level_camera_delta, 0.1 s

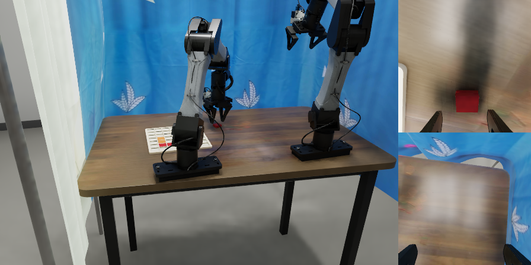R 383 164 1211, -10 89 45, 96 -2 26, 92. L 74 451 1186, 0 100 -3, 86 2 51, 49. Camera 482, 0 39 92, 100 0 0

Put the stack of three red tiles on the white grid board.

R500500500 L500514501500500500501
